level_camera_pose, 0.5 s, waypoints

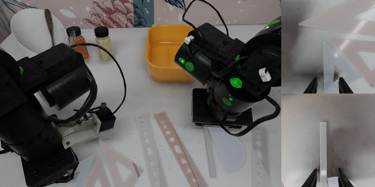R 146 339 253, 6 92 39, 99 -1 -13, 35. L -151 337 142, 3 100 2, 54 0 -84, 33. Camera 360, -2 71 70, 100 3 0
R537585313506592539599499487035 L462584285503600502554500416033

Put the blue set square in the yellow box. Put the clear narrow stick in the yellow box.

R536588313506591541599499488034 L462584286503600502554500416031
